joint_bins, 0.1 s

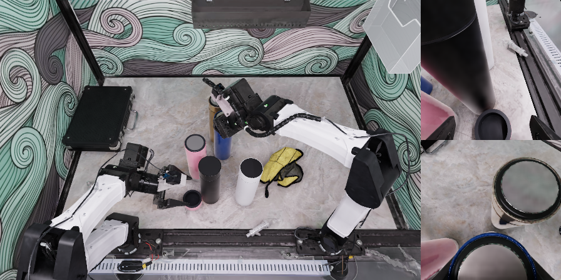R joints 47 99 82 -36 4 6, 328 14 198, 49 38 -78, 61 -79 0, 64. L joints -11 55 22 -37 61 75, 126 132 120, 0 -89 -47, -99 7 -12, 77. Camera -176 46 858, 55 1 -83, 1 -100 -1

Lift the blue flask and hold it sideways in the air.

128 128 136 116 128 128 123 132 114 128 127 134 106 200
